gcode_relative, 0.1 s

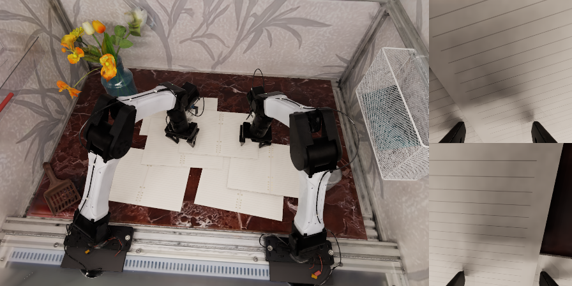R 368 -163 20, 1 12 -99, 0 -99 -12, 68. L 356 83 23, -9 -12 -99, -29 -95 14, 62. Camera -162 -43 860, 53 2 -85, 6 -100 2

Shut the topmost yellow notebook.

T1 G91 G1 X0.3 Y2.3 Z0.0 A0.0 B0.0 C0.0 S66.9
T2 G91 G1 X0.7 Y-2.9 Z0.6 A-0.5 B0.0 C-0.3 S61.9
